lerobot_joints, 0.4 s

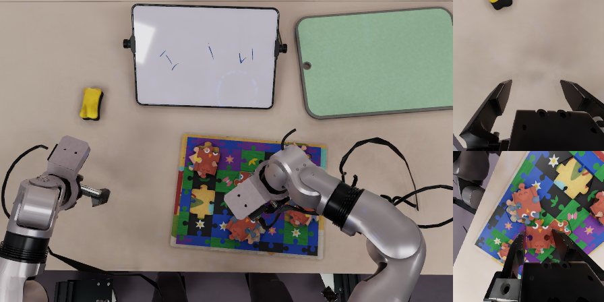R joints -84 -47 79 2 16 17 72, 260 -57 36, -20 25 -95, 83 56 -3, 44. L joints -52 75 -33 8 -51 76 -31, 291 275 47, 26 -10 -96, -35 -94 0, 86. Camera 151 -1 859, 24 0 -97, -2 -100 -1
{"right_j1.pos": -83.9, "right_j2.pos": -47.2, "right_j3.pos": 79.1, "right_j4.pos": 2.3, "right_j5.pos": 15.6, "right_j6.pos": 17.0, "right_j7.pos": 71.6, "right_grip.pos": 51, "left_j1.pos": -51.6, "left_j2.pos": 75.5, "left_j3.pos": -32.8, "left_j4.pos": 7.7, "left_j5.pos": -51.3, "left_j6.pos": 75.9, "left_j7.pos": -30.9, "left_grip.pos": 100}

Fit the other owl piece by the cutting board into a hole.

{"right_j1.pos": -88.6, "right_j2.pos": -33.0, "right_j3.pos": 80.7, "right_j4.pos": 16.7, "right_j5.pos": 10.6, "right_j6.pos": -1.8, "right_j7.pos": 77.0, "right_grip.pos": 44, "left_j1.pos": -51.6, "left_j2.pos": 75.5, "left_j3.pos": -32.8, "left_j4.pos": 7.7, "left_j5.pos": -51.3, "left_j6.pos": 75.9, "left_j7.pos": -30.9, "left_grip.pos": 100}
